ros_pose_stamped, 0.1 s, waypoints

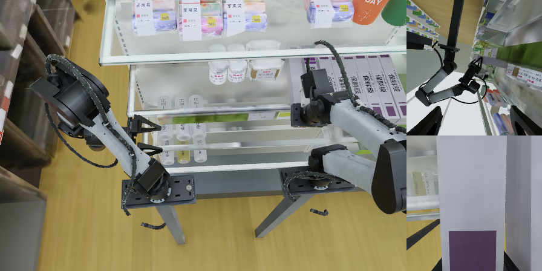R 191 -220 292, 36 -5 -93, -10 -99 1, 48. L 137 222 333, -1 -96 -27, 97 6 -23, 80. Camera -256 122 1132, 44 -4 -90, -8 -100 0
right_pose: {position: {x: 0.1906, y: -0.2198, z: 0.2916}, orientation: {x: 0.981, y: -0.051, z: 0.185, w: 0.014}}
right_gripper: {position: 0.0477}
left_pose: {position: {x: 0.1370, y: 0.2221, z: 0.3334}, orientation: {x: 0.496, y: 0.626, z: -0.476, w: 0.370}}
left_gripper: {position: 0.0797}

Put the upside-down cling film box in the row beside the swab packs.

right_pose: {position: {x: 0.1831, y: -0.2206, z: 0.3132}, orientation: {x: 0.980, y: -0.050, z: 0.194, w: 0.011}}
right_gripper: {position: 0.0485}
left_pose: {position: {x: 0.1369, y: 0.2225, z: 0.3336}, orientation: {x: 0.496, y: 0.625, z: -0.476, w: 0.370}}
left_gripper: {position: 0.0799}
